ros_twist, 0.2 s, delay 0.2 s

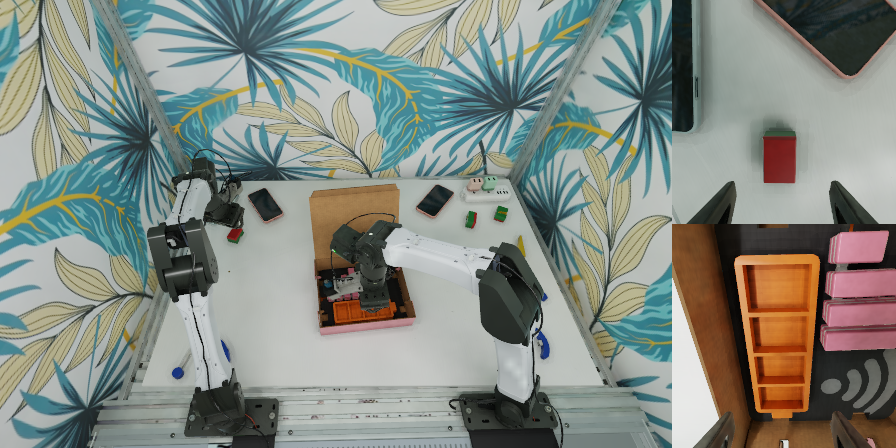R 245 -16 91, 1 -1 -100, 100 8 1, 62. L 512 385 80, 29 -8 -95, -31 -95 -2, 62. Camera -128 65 859, 62 0 -78, -2 -100 -2

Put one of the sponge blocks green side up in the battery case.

right_twist: {linear: {x: 0.001, y: -0.003, z: 0.009}, angular: {x: 0.00, y: -0.02, z: -0.01}}
right_gripper: {position: 0.061}
left_twist: {linear: {x: -0.005, y: -0.001, z: 0.002}, angular: {x: 0.00, y: 0.01, z: 0.00}}
left_gripper: {position: 0.061}
